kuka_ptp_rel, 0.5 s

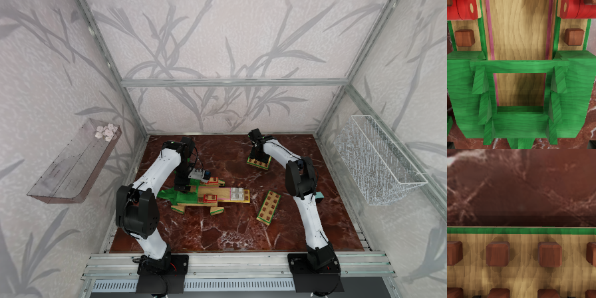R joints 21 141 121 -53 15 41, 524 -153 30, 35 -14 -93, -39 -92 0, 57. L joints -14 98 85 -76 0 78, 302 226 143, 0 0 -100, -100 5 0, 87. Camera -116 56 886, 64 0 -77, -1 -100 -1

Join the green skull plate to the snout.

R: PTP_REL {A1 -0.07, A2 0.10, A3 -0.03, A4 0.00, A5 -0.02, A6 0.01}
R: GRIP(14.4)
L: GRIP(88.0)
